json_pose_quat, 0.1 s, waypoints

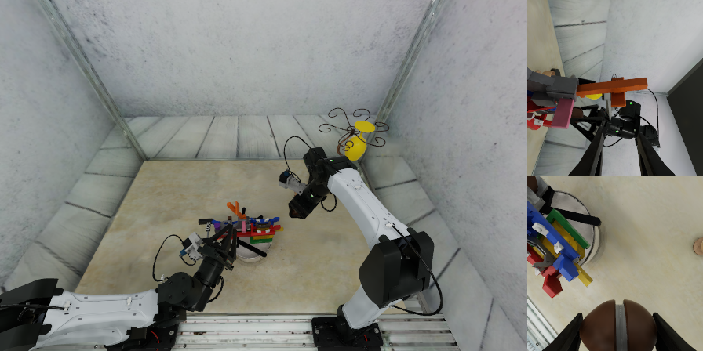R 323 -173 188, 10 32 -94, 76 -63 -13, 64. L 208 33 259, 91 -39 11, -1 24 97, 28. Camera -55 -55 792, 66 -1 -75, -1 -100 0
{"right": {"position": [0.323, -0.173, 0.188], "rotation": [0.127, -0.896, -0.410, -0.114], "gripper": 0.064}, "left": {"position": [0.208, 0.033, 0.259], "rotation": [0.663, 0.512, 0.427, 0.339], "gripper": 0.028}}

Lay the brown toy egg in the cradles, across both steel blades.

{"right": {"position": [0.288, -0.073, 0.236], "rotation": [0.224, -0.687, -0.656, -0.218], "gripper": 0.060}, "left": {"position": [0.209, 0.033, 0.259], "rotation": [0.664, 0.512, 0.428, 0.337]}}
